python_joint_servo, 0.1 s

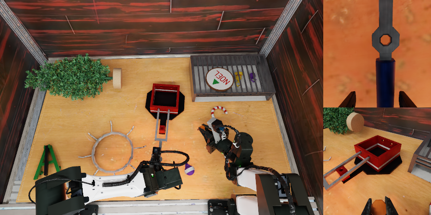R joints 4 80 7 54 -38 -12, 300 -204 110, 75 61 -26, 63 -78 -1, 16. L joints -75 105 61 -38 -19 -67, 139 -9 26, 35 -3 -94, -12 -99 -1, 48. Camera -20 -46 924, 46 0 -89, -2 -100 -2
right.servo_j([0.069, 1.397, 0.124, 0.935, -0.662, -0.206])
right.gripper.move(0.016)
left.servo_j([-1.301, 1.837, 1.063, -0.655, -0.334, -1.171])
left.gripper.move(0.048)

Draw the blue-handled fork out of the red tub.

right.gripper.move(0.000)
left.servo_j([-1.338, 1.719, 1.124, -0.803, -0.376, -1.205])
left.gripper.move(0.049)
